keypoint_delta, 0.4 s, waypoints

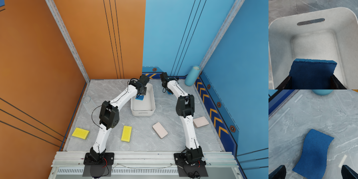R 350 815 684, 54 74 39, 58 1 -81, 85. L 43 731 580, 9 84 53, 99 0 -17, 53. Camera 881, -1 77 64, 100 1 0

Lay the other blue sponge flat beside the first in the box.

R500500500503500496498500504 L525496497467487531500488509
